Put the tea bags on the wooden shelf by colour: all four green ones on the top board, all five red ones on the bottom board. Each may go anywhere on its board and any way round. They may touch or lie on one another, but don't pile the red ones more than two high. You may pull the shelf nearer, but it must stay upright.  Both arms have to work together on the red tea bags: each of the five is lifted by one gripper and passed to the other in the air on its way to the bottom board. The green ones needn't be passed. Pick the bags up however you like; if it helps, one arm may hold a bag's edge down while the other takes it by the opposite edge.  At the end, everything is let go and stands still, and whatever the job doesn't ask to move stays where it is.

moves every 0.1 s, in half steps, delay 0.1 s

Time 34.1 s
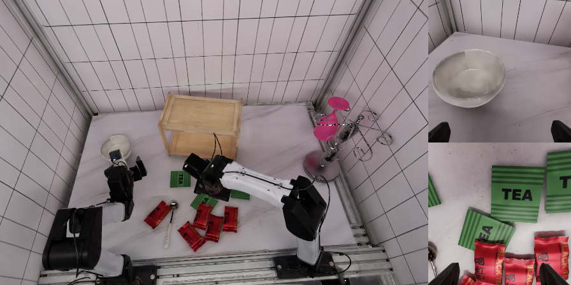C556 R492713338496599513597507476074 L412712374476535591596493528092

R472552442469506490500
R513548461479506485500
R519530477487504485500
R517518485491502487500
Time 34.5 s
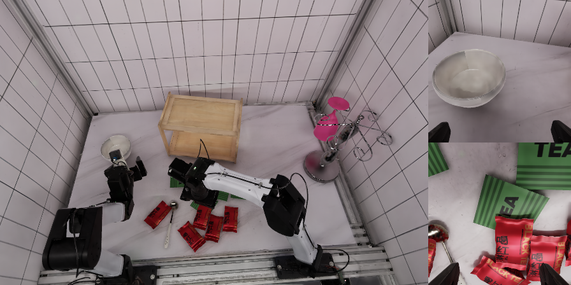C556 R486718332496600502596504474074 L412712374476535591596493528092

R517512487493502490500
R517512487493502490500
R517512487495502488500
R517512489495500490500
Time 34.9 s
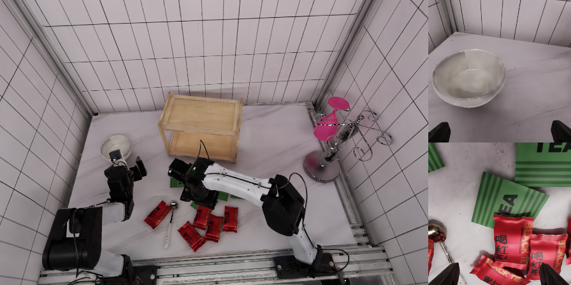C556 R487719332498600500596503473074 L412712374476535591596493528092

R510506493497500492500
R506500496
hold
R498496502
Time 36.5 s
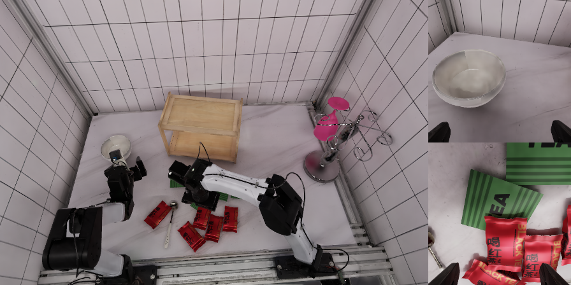C556 R488723331501600499596499473074 L412712374476535591596493528092

R504552504
R502550506502498504500
R502550506
R502554506
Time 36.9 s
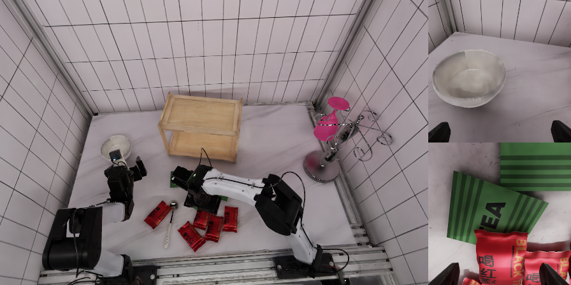C556 R489730330500600499596499473074 L412712374476535591596493528092

R504550504
R504544504500500500500
R504534504
R504528504
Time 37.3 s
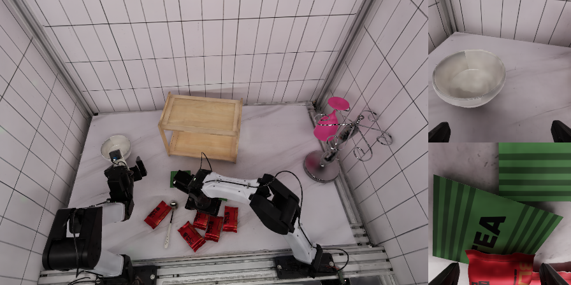C556 R489736330501600499596499473074 L412712374476535591596493528092

R508524503
R510522501
R510520501500500498462
R510520501498500498462
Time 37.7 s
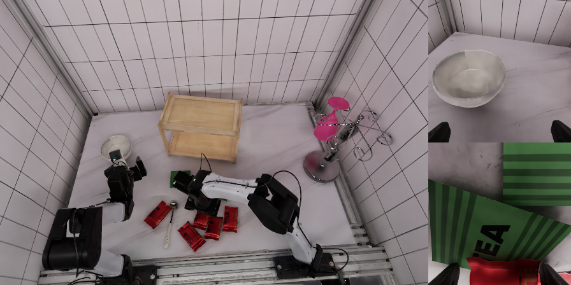C556 R489736331500600500596500473057 L412712374476535591596493528092

R512522499498500496479
R512522499498500496490
R512520499498500496490
R512520499498500496490
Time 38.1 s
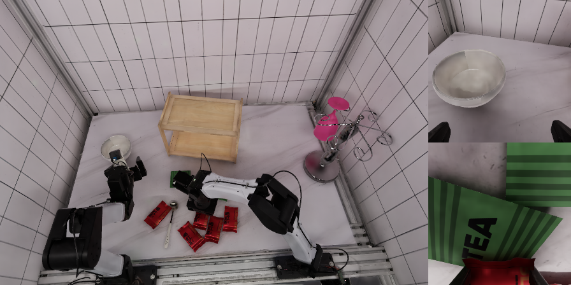C556 R489736331499600500596500473047 L412712374476535591596493528092

R512520499
R512520499
R508480501500500500490 L540492476490504473500
R506438500500500504490 L577484451481510447500
R501406514506506528490 L615460431479514424500
R496372528513510553490 L637450423476518412500
R495362540519516577490 L644462417468520408500
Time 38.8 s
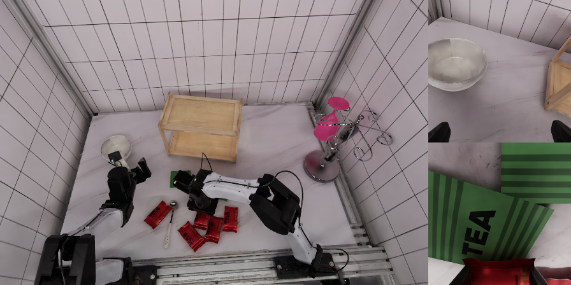C556 R491732331495600501596505472047 L426704366493542590592468522092

R489370551522518590490 L644470413464522408500
R485392551522518592490 L642478407462522407500
R479402549522516592490 L642478407462520407500
R477398549524516594490 L640464411464520406500
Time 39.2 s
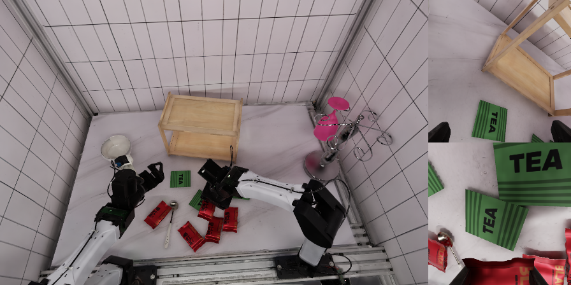C556 R496721336461592511584540462047 L449698353525550583572433518092

R475384552528514598490 L640448417468520404500
R474370554532514600490 L639438423470518404500
R476362557536514600490 L641436425470518406500
R481364553534514600490 L629448428473518418500
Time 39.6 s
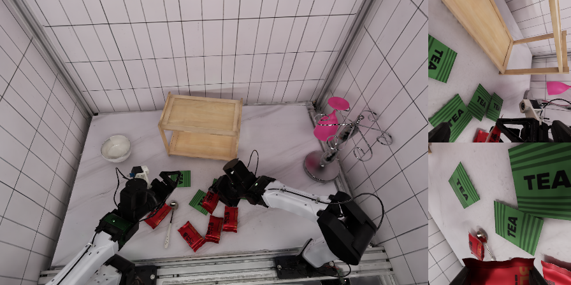C556 R499715342434571525558569457047 L472692340556543570539411523092

R487366551534514598490 L614458433477518428500
R493360550536514598490 L571466460485510451500
R497350546542514601490 L535466486494502468500
R499368540538512589490 L512468503499498480500
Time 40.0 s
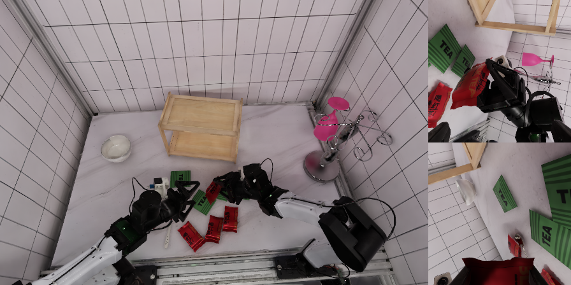C556 R501708348417540540522588458047 L486690331572535560518407532092

R506394534531512576490 L504476504503498486500
R503404520526506556490 L504482502505498492500
R499404512527500542490 L502484502504500494500
R496406506526498530490 L502488502
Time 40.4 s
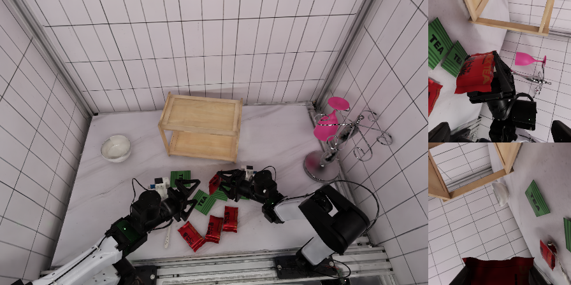C556 R502705352414519547498592460047 L487688331573532561514406532092

R498424502523498521490 L500492502
R498440500519496515490 L500494500
R498446498517496513490
R500454498515496511490
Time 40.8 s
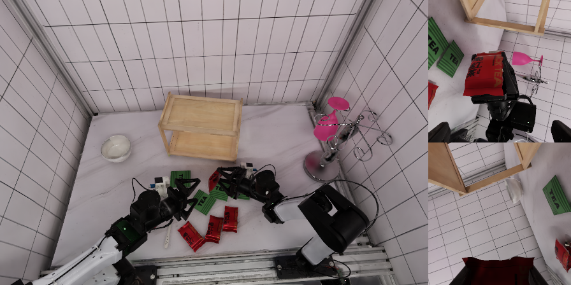C556 R502700353413512548493593465047 L487687332573530561513406531092

R500462498511498509490
R500470498510498507490
R500482500506500504490
R500494500
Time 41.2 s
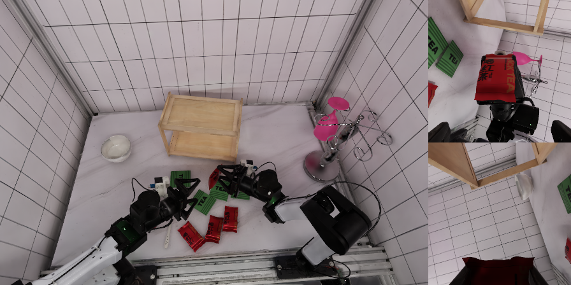C556 R502695353412505547489595470047 L487686332573530561513406531092

hold
R500504502
R500506502
R500506500
R500506500
R500506500
R500506500
R498506500
R498504500
R500504500 L521500517510506495500
R500504500 L542500535519510487500
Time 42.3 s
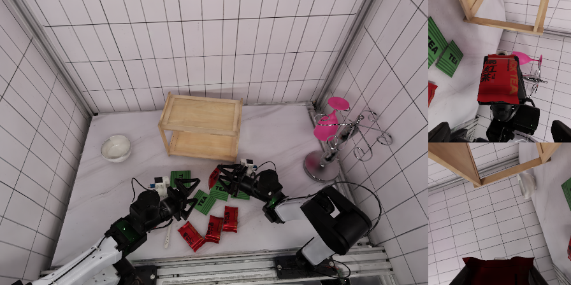C556 R502695353412505547489595470047 L487686332574529561512405530092

R500504500 L557498548519510487500
R500504500 L561494550515508489500
R500504500 L557480544513504489500
R500504500 L559462542515504487500
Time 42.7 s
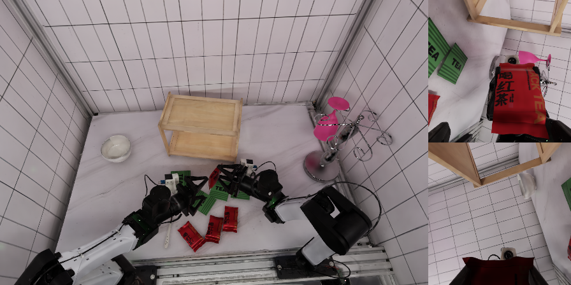C556 R502695353412505547489595470047 L494695339575530559514406530092

R500504500 L542466531513502491500
R500504500 L525484514508500495500
R500504500 L512484503506500494460
L510486503506500496460
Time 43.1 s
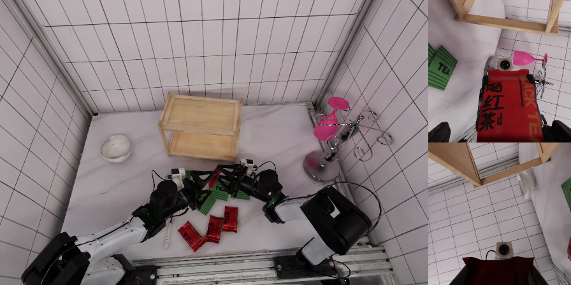C556 R502695353412505547489595470047 L498693342577526558512404527073

L508490503504500496463
L506496500502500498483
L506496500502500498486
L506496502502500498487
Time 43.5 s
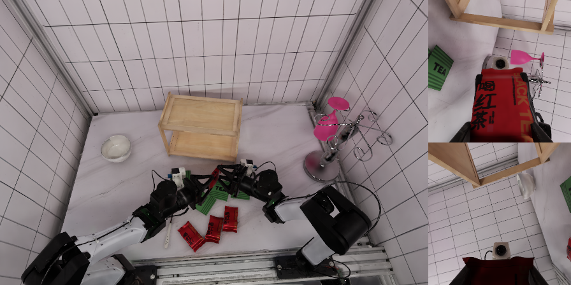C556 R502695353412505547489595470047 L498692342577525559512404526049

L506496500502500498487
L506496500502500498487
L504496500
L504496500
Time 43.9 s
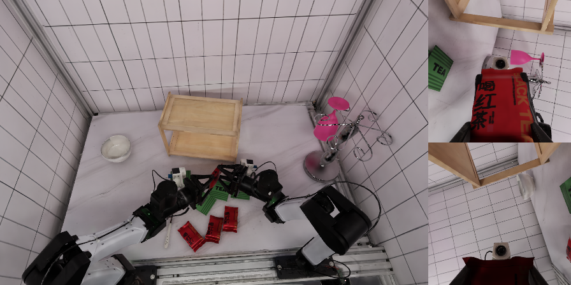C556 R502695353412505547489595470047 L499693342577525559512404525049

L504494500
L504494498
L502494500
L502496500
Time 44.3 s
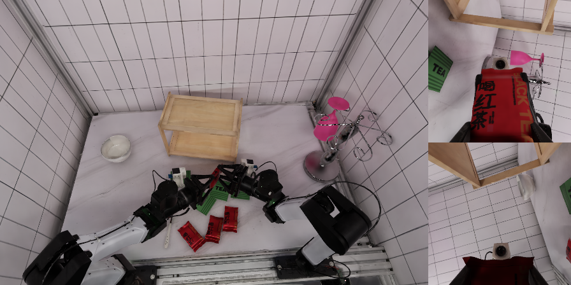C556 R502695353412505548490595470047 L499693342576525559512404525049

L502496500
L502496500
L500496500
L500496500
L500496500
L500496500
L502496500
R498492498500498500528 L502492500
R498484496502498502528 L502490500
R523496479500496498518 L500494500
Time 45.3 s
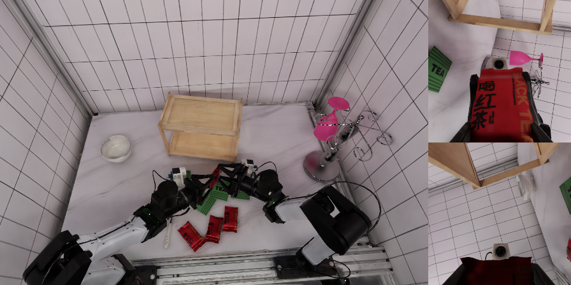C556 R502696353412506548489594468074 L499692342577523559511403524049

R548504463501494492500 L498504500
R559520448498486472500 L481516519510500525490
R556530445497480452500 L466528536523500550490
R534542446496472436500 L446544555533498572490
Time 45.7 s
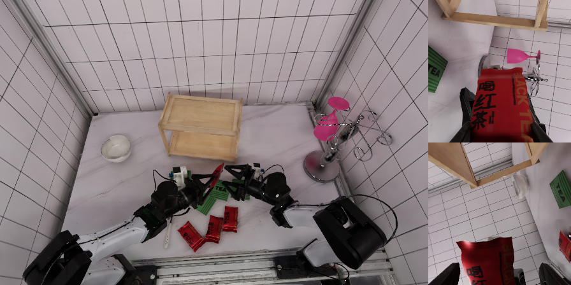C556 R510695348412512546496595468074 L499691343577523560516403518049

R519564447491468423500 L430562564537496587490
R513580453485466415500 L420584565536494596490
R517590451484466411500 L412598565534492602490
R522584445484464411500 L408598562534492602490
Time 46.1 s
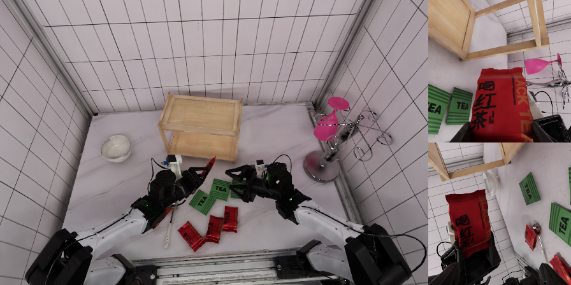C556 R512699344416542535531589467074 L491696354565535568550413498049

R522578443486464413500 L406590564536492602490
R526574446488466413500 L406582564536492600490
R530570446490466413500 L408574564536492596490
R531562448489466415500 L410564566536492592490
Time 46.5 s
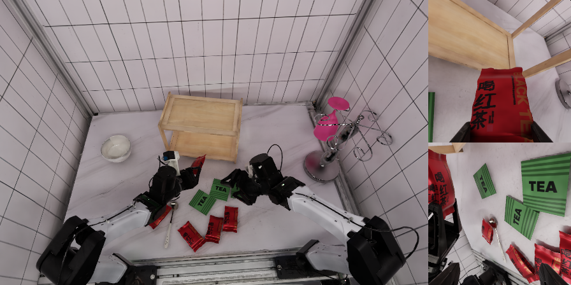C556 R511707339435573519567568470074 L479709363544547576582445486049

R535556452489466415500 L412558567536492590490
R537552454491468415500 L414554561535492584490
R539548454491468415500 L418548555533492578490
R535544458491468419500 L436528536525492556490
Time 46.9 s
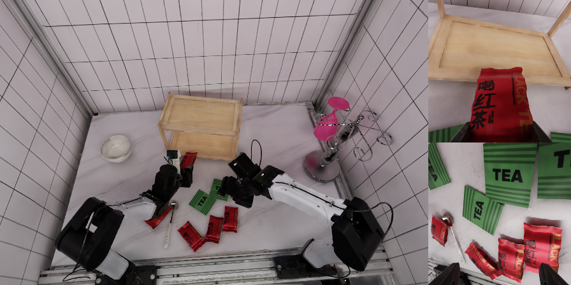C556 R511714333464593507591536480074 L470718372526546585596483480049

R532542464491468423500 L453516517514492537490
R534554466492474437500 L468508504505494522490
R538566466491480451500 L472512500499494514490
R540548474492486467500 L472520496495494512490
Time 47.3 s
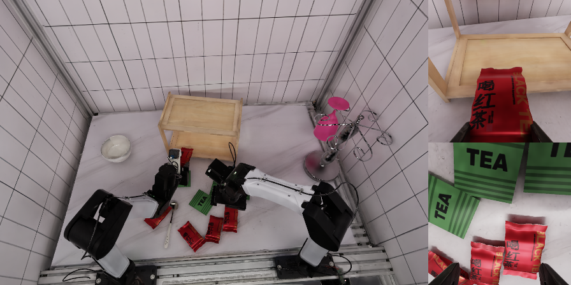C556 R510722330491600502599509490074 L467717375521541589598496479049

R535526482495490478500 L474522496493492510490
R529510486497492486500 L476522494494492508490
R527508486497492488500 L484520493494496506490
R525506486495492488500 L488520493494498504490
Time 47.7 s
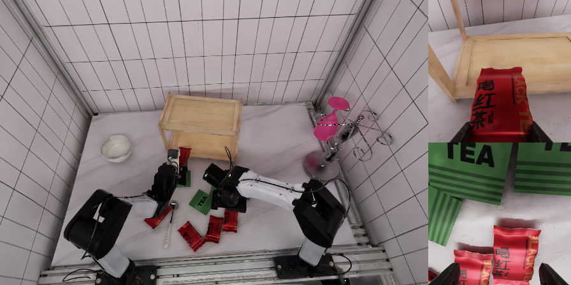C556 R512725329496600501600504491074 L465718375517542589598499482049

R523504485495492488500 L494514494494500504490
R521504487497494490500 L498510496
R515504489497496492500 L502508496
R508502493 L502502498
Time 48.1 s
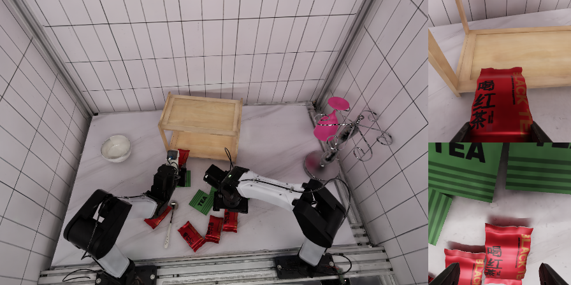C556 R514726328500600500600500494074 L464720374516544588598500482049

R504502496
hold
L504498502
L502498502
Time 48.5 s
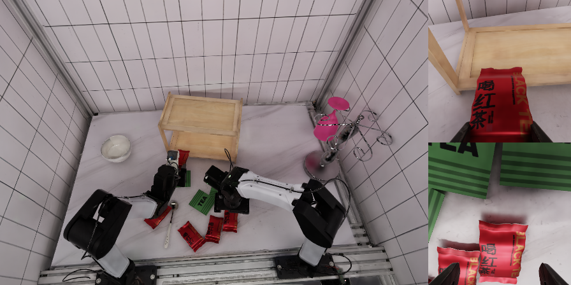C556 R515726327501600499600499495074 L464720374516545588598500482049

L502498502
L504498502
L504498502
L502498502
hold
L502496502
L502496502
R498518502502508504500 L508506527
R498538504504514504500 L513516551
R500552502502512504500 L515522577
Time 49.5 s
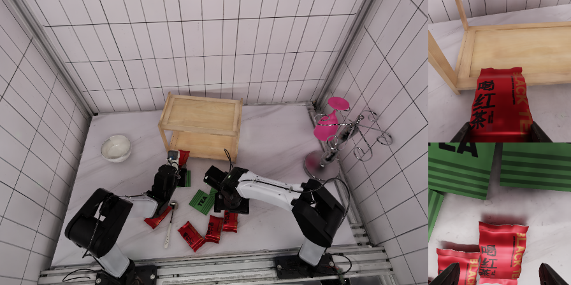C556 R515728327501600499600499493074 L464723377515547587598501482049

R500556502502510502500 L516518589506500496490
R496546504502506504500 L516510589506500496490
R496536504502504504500 L519506583506502496490
R496526504 L516500567506502496490
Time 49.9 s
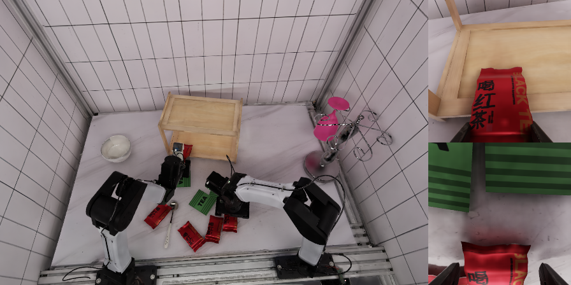C556 R516736327502600499600498490074 L467728391515546587599501483049

R496520504 L511500551
R498516502 L507502541
R500516500 L507502541
R502516500500502500462 L507502543
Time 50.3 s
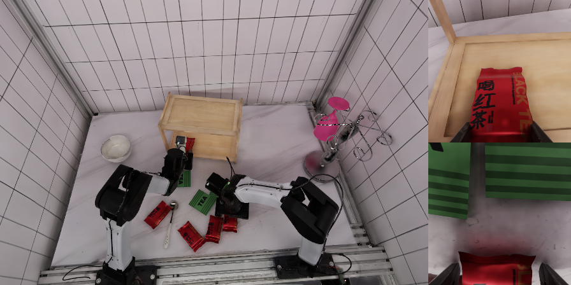C556 R516737327501600499600498490074 L468728398516544588599500483049

R502516498500502500462 L505506540
R502514498500502500480 L502510524498502502520
R504516498500502500487 L501510510496500502520
R504516498498502500487 L500510502496500502515
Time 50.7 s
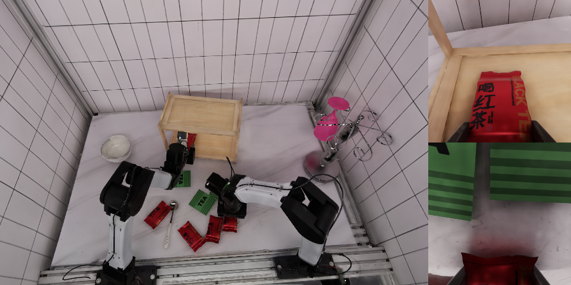C556 R515737327501600500600499490049 L469728403516543589598500483067

R506516496498502498487 L500508502
R506514496 L500506502
R506514496 L500504502
R502478498500502502490 L500504502
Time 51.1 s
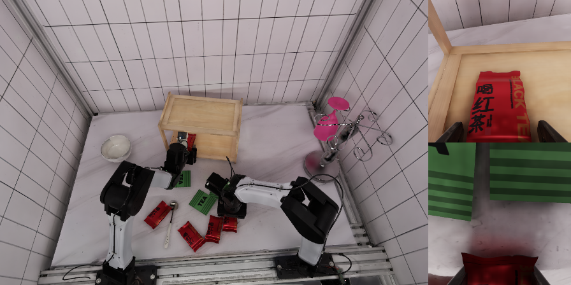C556 R515737327501600500600499490049 L469729403516544588598500483067

R496442500500502504490
R485410509504508524490 L497476490502500498500
R475382520507514547490 L494448476
R466382532512520567490 L488438443
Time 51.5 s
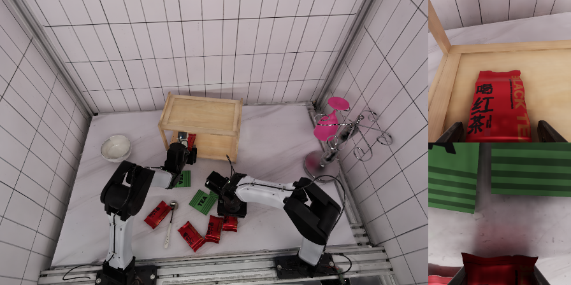C556 R514730328494600501599506489049 L469729403515546588598500483067

R465402540511524573490 L483424417506500496500
R466428538509524575490 L482430399505498492500
R459434539509522577490 L487444393499498490500
R453422545513522581490 L505448384484496465524
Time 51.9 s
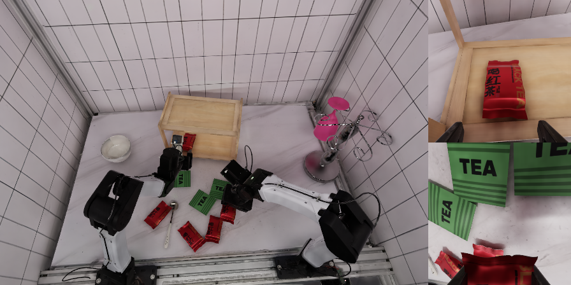C556 R513720332465593508590536476049 L466720389516546587598499482067

R449408551517522585490 L520446379472494442524
R446400555520520587490 L534438376459492419513
R448398555520520587490 L546440371452492405500
R450398557520522587490 L551446367444494400500
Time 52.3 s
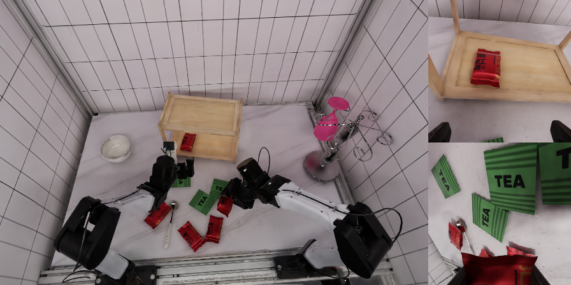C556 R510715338438576518569564466049 L470707373529547583593466486091

R452396557522522588490 L551456363438494398500
R456386557526522590490 L549456365436494398500
R460372558530522592490 L549454365437494396500
R464362556532522592490 L548452369439496396500
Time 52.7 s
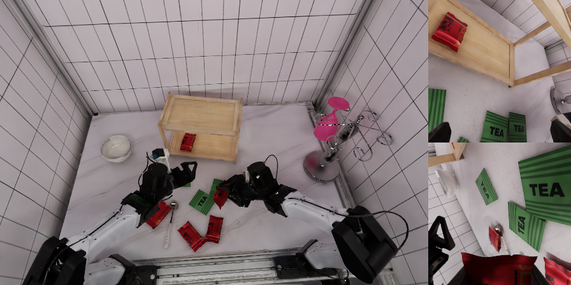C556 R506710343420551531538584460049 L477695354551545573564423501091

R470364554532522592490 L546448373441496396500
R475388545527520580490 L543460387445498412500
R482408537522518568490 L541470398453500427500
R488412527523512552490 L524488435465500452500
